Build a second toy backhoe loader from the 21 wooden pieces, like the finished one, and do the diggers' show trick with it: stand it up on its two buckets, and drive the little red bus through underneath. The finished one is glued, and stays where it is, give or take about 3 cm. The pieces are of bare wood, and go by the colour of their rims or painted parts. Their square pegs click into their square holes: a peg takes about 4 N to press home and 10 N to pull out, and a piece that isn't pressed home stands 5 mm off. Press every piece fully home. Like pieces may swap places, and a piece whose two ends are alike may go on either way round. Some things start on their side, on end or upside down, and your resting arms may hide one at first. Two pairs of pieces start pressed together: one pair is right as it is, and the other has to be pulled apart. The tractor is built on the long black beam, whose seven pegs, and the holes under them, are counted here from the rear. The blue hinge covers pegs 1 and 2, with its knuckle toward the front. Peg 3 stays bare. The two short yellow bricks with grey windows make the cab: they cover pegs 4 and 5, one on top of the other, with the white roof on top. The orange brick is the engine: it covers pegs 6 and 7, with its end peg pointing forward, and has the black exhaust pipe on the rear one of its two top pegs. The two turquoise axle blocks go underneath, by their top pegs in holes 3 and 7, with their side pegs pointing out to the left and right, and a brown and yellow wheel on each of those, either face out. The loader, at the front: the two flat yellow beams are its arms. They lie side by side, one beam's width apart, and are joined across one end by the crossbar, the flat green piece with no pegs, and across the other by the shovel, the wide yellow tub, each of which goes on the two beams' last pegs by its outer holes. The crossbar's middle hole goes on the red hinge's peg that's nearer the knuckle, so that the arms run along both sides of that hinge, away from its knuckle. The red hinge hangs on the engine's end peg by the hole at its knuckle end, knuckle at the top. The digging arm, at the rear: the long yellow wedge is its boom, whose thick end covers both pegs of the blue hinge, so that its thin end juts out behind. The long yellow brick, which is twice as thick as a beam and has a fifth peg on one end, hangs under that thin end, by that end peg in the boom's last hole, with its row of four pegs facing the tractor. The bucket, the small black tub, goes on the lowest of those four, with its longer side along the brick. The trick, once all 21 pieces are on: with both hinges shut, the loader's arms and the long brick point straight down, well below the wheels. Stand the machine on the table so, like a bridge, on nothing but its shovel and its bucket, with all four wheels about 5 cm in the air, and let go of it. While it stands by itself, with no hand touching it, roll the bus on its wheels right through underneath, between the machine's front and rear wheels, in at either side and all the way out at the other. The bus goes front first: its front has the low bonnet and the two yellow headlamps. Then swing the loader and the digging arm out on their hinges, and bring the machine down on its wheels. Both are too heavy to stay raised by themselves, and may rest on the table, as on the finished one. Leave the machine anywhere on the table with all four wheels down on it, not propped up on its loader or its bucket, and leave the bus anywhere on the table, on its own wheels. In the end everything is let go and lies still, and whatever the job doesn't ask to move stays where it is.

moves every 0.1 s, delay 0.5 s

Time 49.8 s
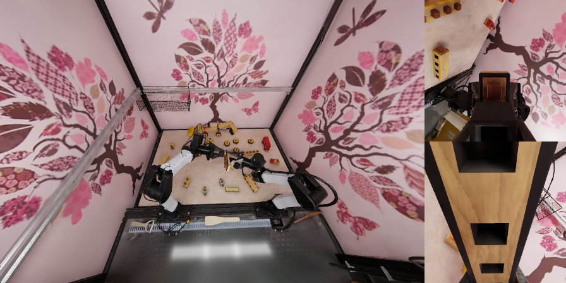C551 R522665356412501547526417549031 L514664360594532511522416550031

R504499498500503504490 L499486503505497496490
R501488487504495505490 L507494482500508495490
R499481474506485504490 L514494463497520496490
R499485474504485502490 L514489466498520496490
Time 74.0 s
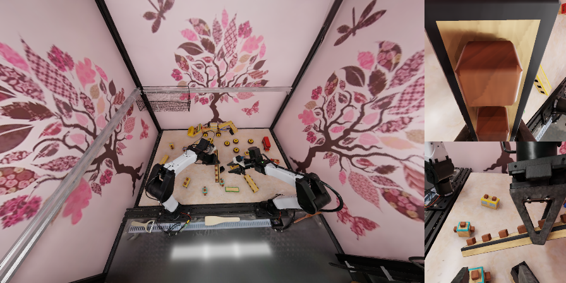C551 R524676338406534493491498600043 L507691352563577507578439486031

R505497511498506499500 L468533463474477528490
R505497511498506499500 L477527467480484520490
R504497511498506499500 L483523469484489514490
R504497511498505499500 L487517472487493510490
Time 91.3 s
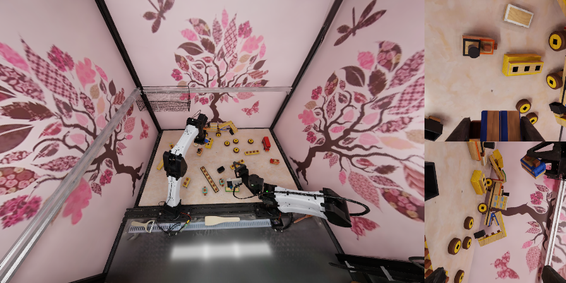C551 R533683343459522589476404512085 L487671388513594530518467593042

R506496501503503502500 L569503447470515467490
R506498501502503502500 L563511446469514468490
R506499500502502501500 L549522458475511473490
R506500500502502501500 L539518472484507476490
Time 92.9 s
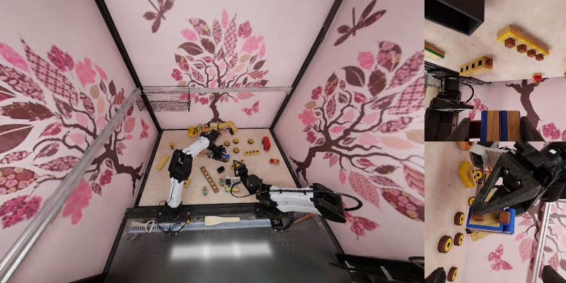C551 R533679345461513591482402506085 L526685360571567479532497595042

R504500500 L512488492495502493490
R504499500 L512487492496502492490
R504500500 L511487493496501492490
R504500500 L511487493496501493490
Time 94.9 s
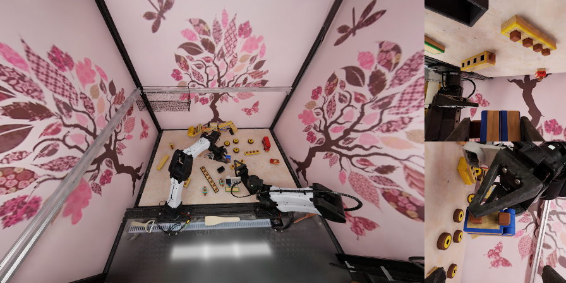C551 R534679346463512592482402505085 L528684358573563476533498594042

L503496500
L503496500
L503496500
L502497501
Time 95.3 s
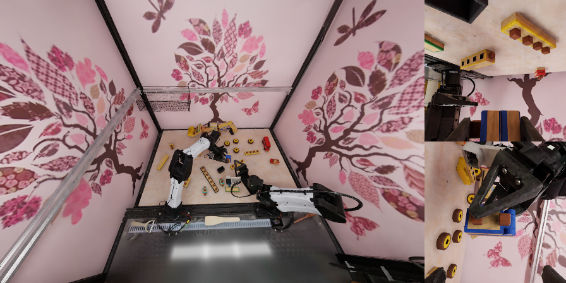C551 R534679346463512592482402505085 L528683358574563476532498595042

L502498501
L501498501
L501498502
R497502505500500501500 L501498501
R494503509 L501499501
R487506517500500502500
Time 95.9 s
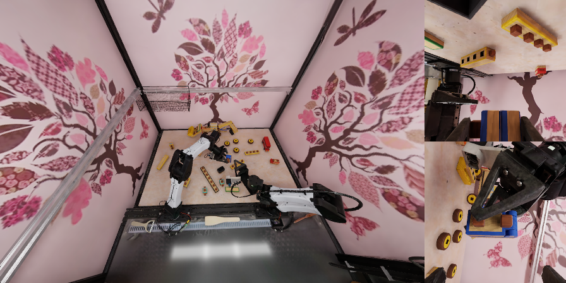C551 R534679346463512592482402505085 L528683358575562475533498595042

R481504522501499503500
R478498525502499505500
R477487525503498507500
R480482521504497508500
R484484516503497506500
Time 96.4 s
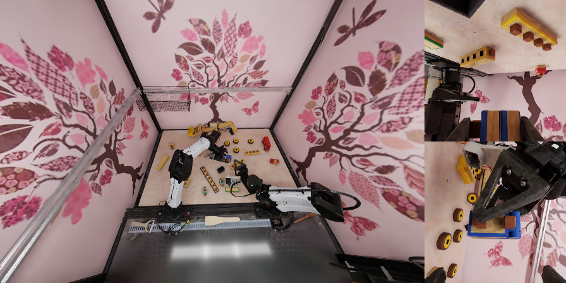C551 R534682348465513593481402506085 L529683358575562476533498595042

R485487513503497505500 L501500498
R485487512502497504500 L501501495
R486488510502497504500 L502501493
R487489508502496503500 L503502491498503501490
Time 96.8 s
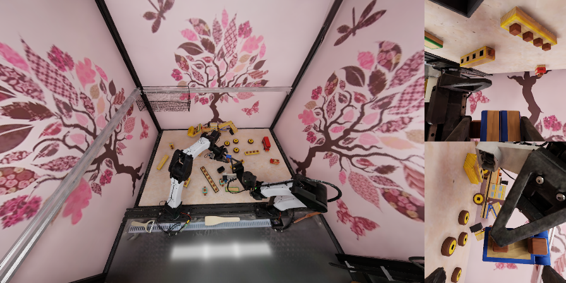C551 R530685354466514593481402508085 L529682359575562477532497595042

R487489506502496503500 L503502490498503501490
R487489506502496503500 L503503489498503501490
R487491505501496502500 L503504489498503501490
R488491505501496502500 L502504489498503501490
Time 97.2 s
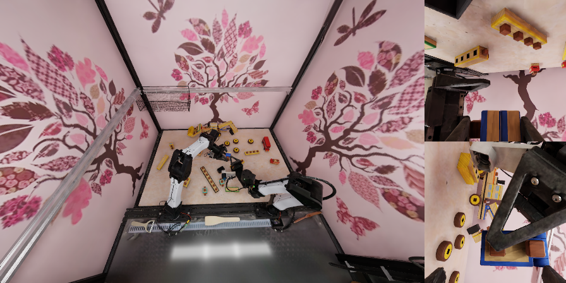C551 R529684357466513593483402507085 L528682361576561479530495595042

R488491505501496502500 L503504489498503501490
R487491505501496502500 L503504489498503501490
R487491505501496502500 L502504489498503501490
R487491505501496502500 L503504488498503501490
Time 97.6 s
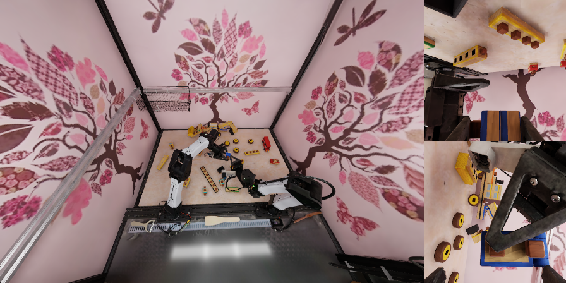C551 R529684357466512593484402506085 L528681362576561480530495595042

R488491505501497502500 L503504488498503501490
R487491505501496502500 L502504489497503501490
R488491504501496502500 L503504488497503501490
R490493503501497502500 L503504486497503502490
R492494503 L503504486497504501490
R492495503 L503504486497504501490
R492495503 L503504486497504501490
R493495503 L503504487497503501490
R493496503 L503504487497504501490
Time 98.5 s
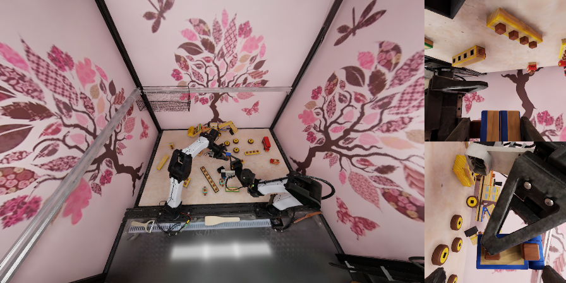C551 R528683357465511593484401506085 L528681362577561480529494595042

R493496503 L503504487497503501490
R493496503 L503504487497503501490
R493496503 L503504487497503501490
R494496503 L503504487497503501490
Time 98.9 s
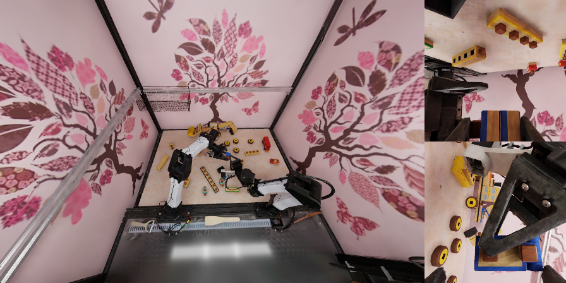C551 R528683357465511593485401506085 L528681362577561480529494595042

R494496503 L503504487497503501490
R494496503 L503504487497503501490
R494497503 L503504487497503501490
R497501502 L500504494
R500503500 L493503507
R501502500 L492502511501497501490
R501502501 L492502512502497500490
R501502501 L492502512502497500490
R501502501 L492502512502497500490
R501502501 L492501512502497500490
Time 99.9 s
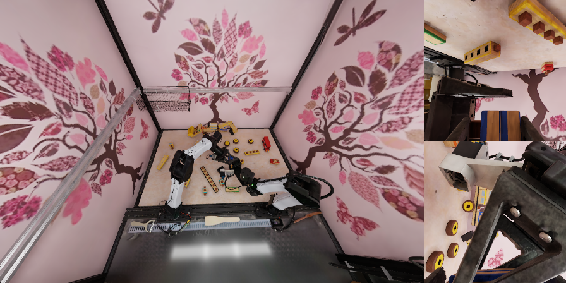C551 R526681358463510592486401505085 L531682355574561472536499593042

R501502501 L493501512501497500490
R501502500 L493501512501497500490
L493501512501496500490
L493501513502496500490
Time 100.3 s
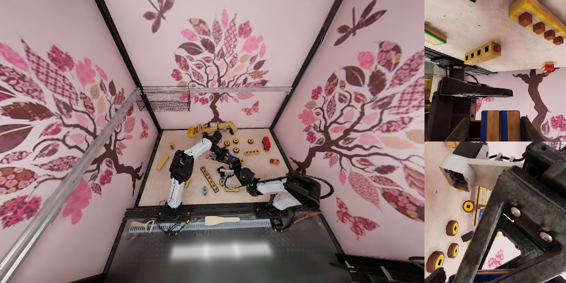C551 R526681358463510592486401505085 L531682355574561472536498593042

L493501513502496500490
L493501513502497501490
L493501513502496501490
L493500513502496500490
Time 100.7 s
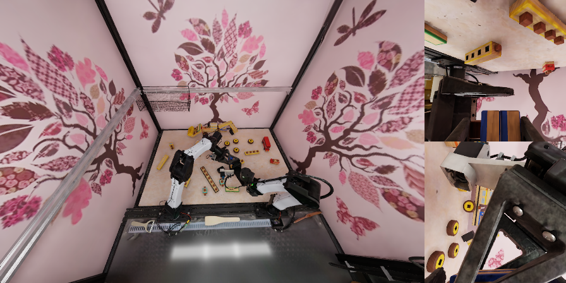C551 R526682358463510592486401505085 L531682355574561472536498593042

L493500514502496500490
L493500513502496500490
L493501513502496501490
L493501513502496501490
L493501513502496500490
L493500513502496500490
L493501513502496501490
L493500513502496500490
L493500514502496500490
L493500513502496500490
L493500513502496500490
R501500497 L493500513502496500490
R503500493499501499500 L493500513502496500490
R504500492 L493500513502496500490
R506499491499502499500 L494500512502497500490
R507500492499503499500 L497499508
R508502493499503499500 L500500504
R507503495499503499500 L501500502
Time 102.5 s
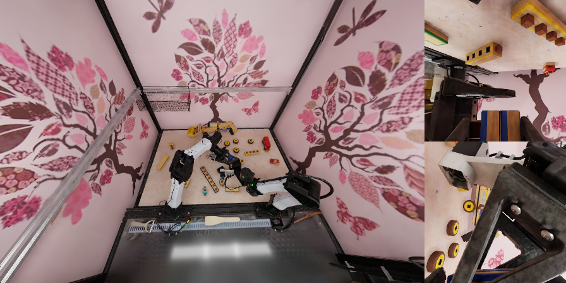C551 R526682358463510592485401505085 L531682355574561472536499593042

R507503496 L501500502
R505502497 L501499502
R505502497 L501500502
R504501496 L501500502
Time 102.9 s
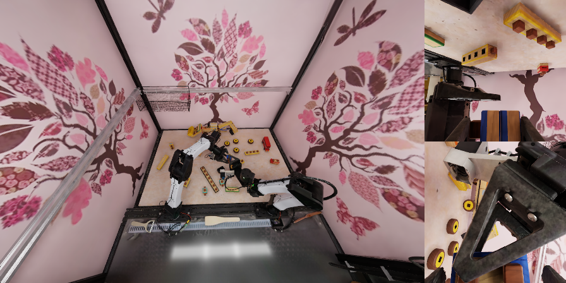C551 R526681356463510593485401505085 L529682357575561474534498594042

R504501496 L501500502
R504501496 L501500502
R504501497 L501500502
R504501497 L501500502
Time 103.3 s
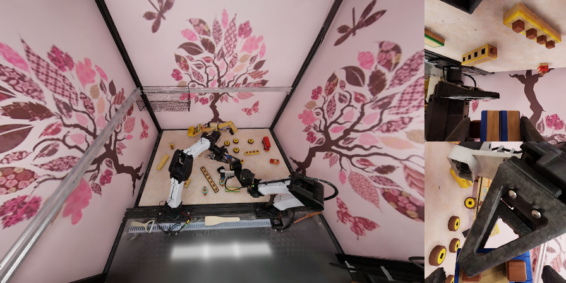C551 R527681356465511593484401506085 L529682357575561474534498594042

R503501498 L500500502
R502501498 L500500502
R502501498 L500500502
R502501498
R502501498
R502501498
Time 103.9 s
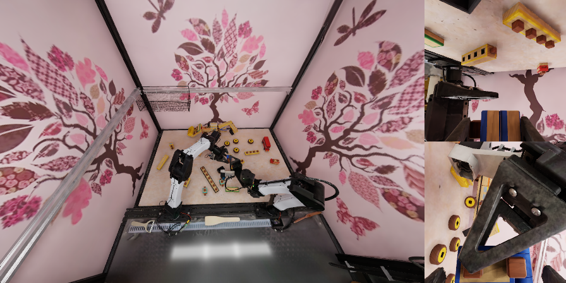C551 R527681356465511593484401506085 L529682357575561474534498594042

R502501498
R501501499
R501500499
hold
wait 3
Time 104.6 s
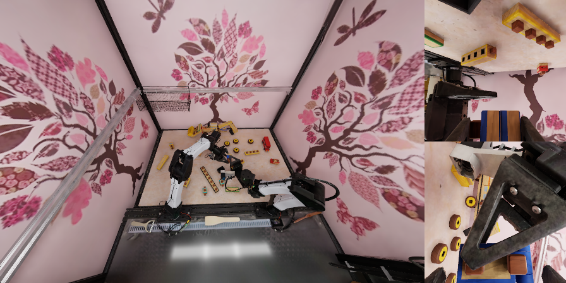C551 R528681355466511593484401506085 L529682358575561475534498594042

R500501503
R500500507
R499500508
R497500509
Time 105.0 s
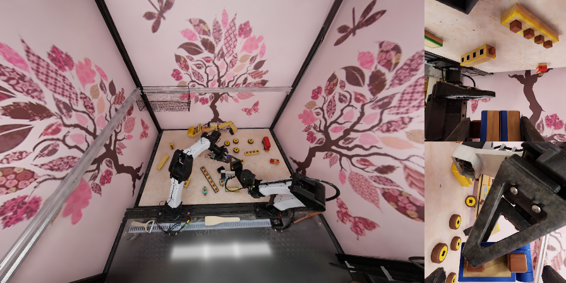C551 R528681355466511593484401506085 L529682358575561475533497594042

R496500509
R495499509501498500500
R495496508
R495493507
R495493506
R495493506
R495493506
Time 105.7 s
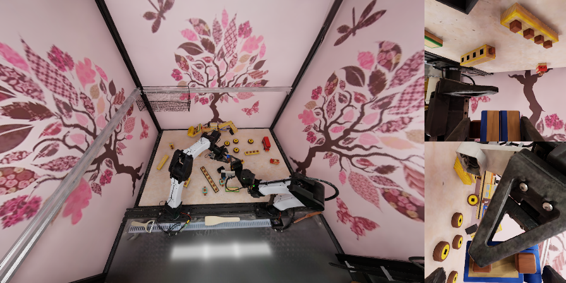C551 R529683356467513593483402507085 L529682358575561475533497594042

R495493506
R496493506
R496493506
R496493506
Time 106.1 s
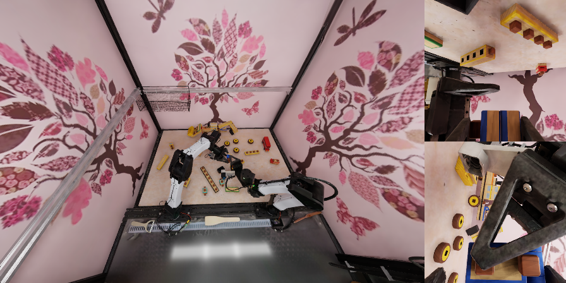C551 R528683357466513593483402507085 L529682358575561475533497594042

R496493506
R496493506
R495493505
R496494504
R497496502
R499497501
R499498501
R499498501
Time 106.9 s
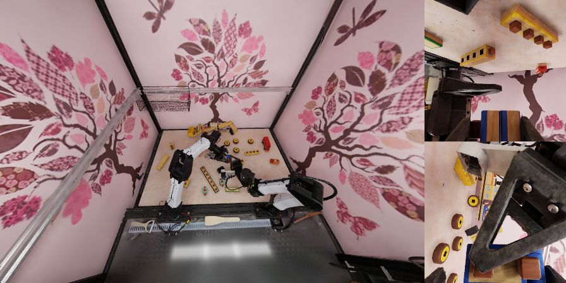C551 R528683358466512593483402507085 L529682358575561475533497594042

R499498501
R499498501
R499498501
R499498501
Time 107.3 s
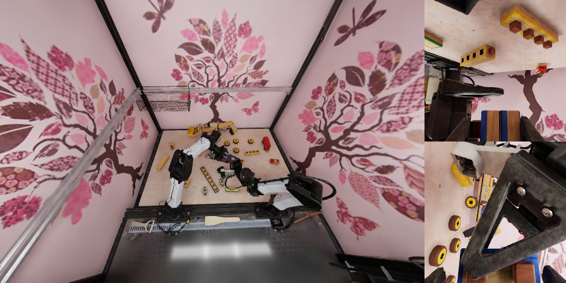C551 R527682358465511593484401506085 L529682358575561475533497594042

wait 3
R500499500500500500460
R500499500500500500460
R501500500500500500460
R501502500499500500460
R501502500499500500460
R501502500499500500460
R501502500
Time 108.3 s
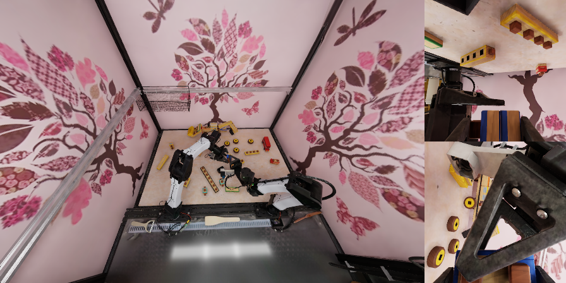C551 R527681358465510593484401505063 L529683358575562475533497594042

R501502500
R501502499
R501502499
R501502499
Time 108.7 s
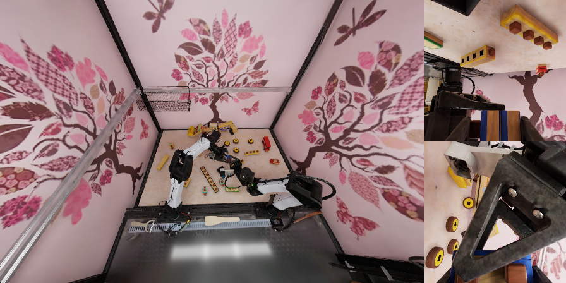C551 R527681358465510593484401505063 L529683358575562475533497594042

R501502499
R501502499
R501502499
R501502499
R501502499
R501502499
R501502499
R501502499
R501502500 L500498501500500500514
R501502500 L499498502500499499514
L499498502500500499513
L498500502
R500498500 L492498504
R500497500 L487496507
R500497500 L480492509501499503500
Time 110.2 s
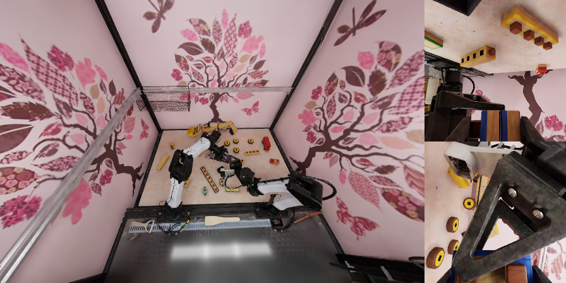C551 R527682358464512593485401506063 L529682358575561475533497594054

R500497500 L476490509500499503500
R498500498498500504490 L474491507499499504500
R496502496494501508490 L473492505499500504500
R493508493485502515490 L477495502498500505500
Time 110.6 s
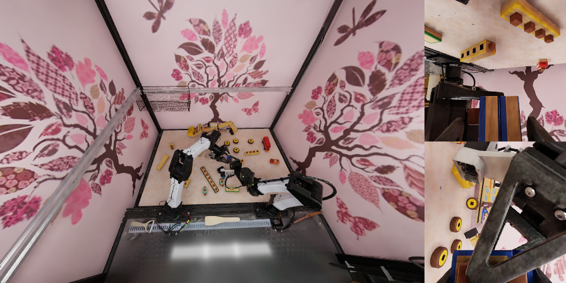C551 R527682358465512593484402507063 L529680359577559475534496594055

R491511492478504522490 L481498500498501505500
R490514489471509530490 L487504498497501505500
R491519487465513536490 L491509497497501505500
R497526483462519538490 L493511497497500505500
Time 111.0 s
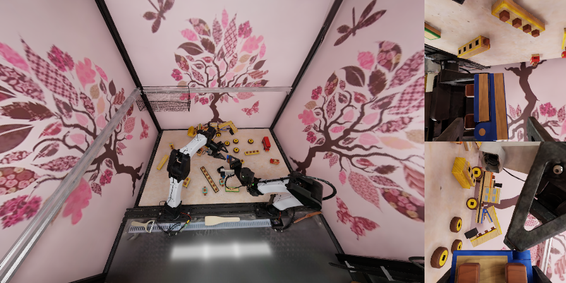C551 R527683358465514593486401509063 L523674363578558478532494595055

R502530481461524538490 L494511498498500504500
R507530479462529537490 L495510499498500504500
R511529479464533536490 L495510499498500504500
R516528478467537535490 L495510499498500504500
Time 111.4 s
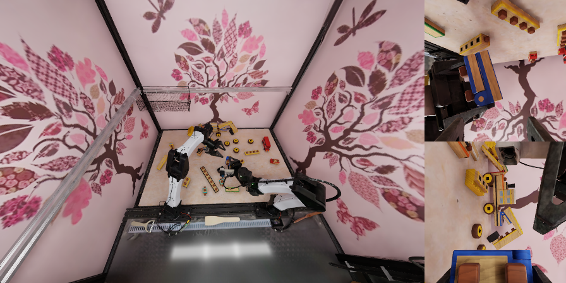C551 R525685356464525590507405530063 L520671363578559477532493594055

R519527477470540533490 L495510499498499504500
R523528476473543531490 L495510500498499504500
R526528477476545529490 L495510500498499504500
R527527478481545525490 L495510500498499504500
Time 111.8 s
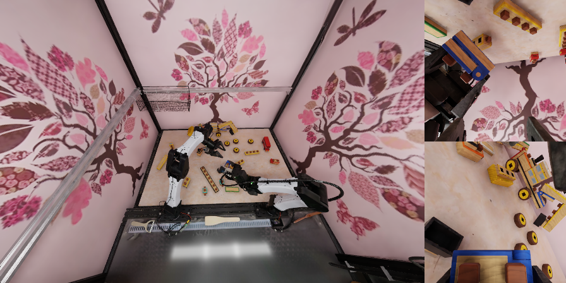C551 R524692350470550582551436558063 L519671363578559477533494594055

R528526480484543522490 L495510500498499504500
R523523485490535515490 L495510500498499504500
R518522489495527510490 L495510500498499504500
R512520493498517504490 L495510499498500504500
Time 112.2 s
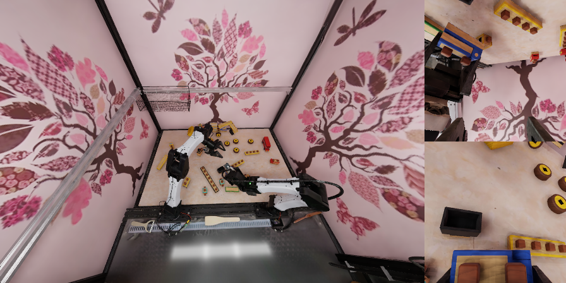C551 R530699345481566573586476545063 L519671363578559477533494594055

R508517496501511501490 L496509499498500504500
R508513498502506498490 L497508499499500504500
R507512499502503496490 L497505500500500503500
R508511499503502495490 L498504500
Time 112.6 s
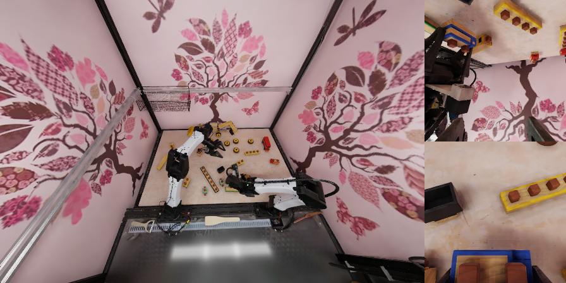C551 R537707341492574567599499513063 L519671363578559477533494594055

R507510499503501495490 L498504500
R508511499503500494490 L498504500
R508510499503500494490 L498504500
R508508499503500493490 L498504500
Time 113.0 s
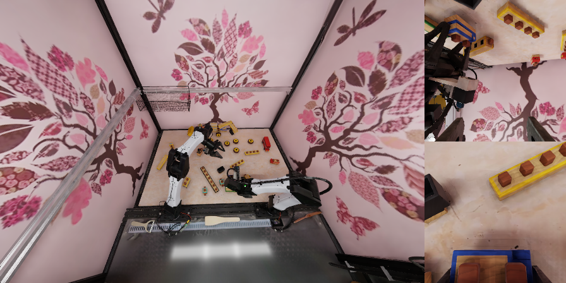C551 R538710340494575566600504504063 L519672363577559475533497594055

R508506499503500493490 L498503500
R508504500503500493490 L498503500
R508504500503500493490
R508504500502500493490
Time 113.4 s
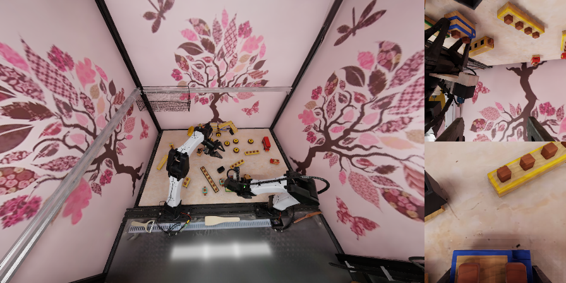C551 R538713339494575566600506503063 L519672363577559475533497594055

R508504500502500493490
R508504499502499493490
R508504499502499493490
R508504499502499493490
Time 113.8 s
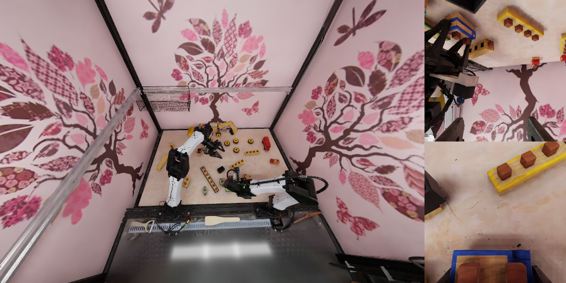C551 R537713339494575566600506503063 L518673363576561476533497594055

R508504499502499493490
R508504499502499493490
R508504500502500493490
R508504500502500494490
R507503499501500495490
R506503499500500496490
R506503499500500496490
R506503499500500497490
R506503499499500497490
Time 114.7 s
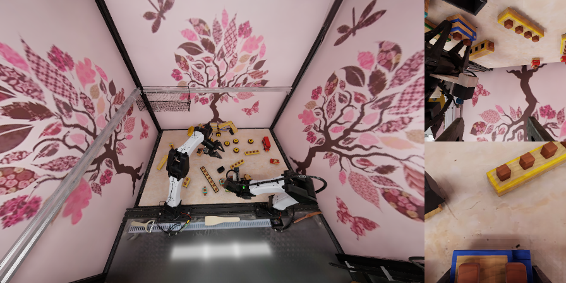C551 R538713340495574568600503503063 L518673363576561476533497594055

R505503499499499497490
R505503498499499497490
R505503498499500497490
R505503498
R505503499
R505503498499500497490
R505503499
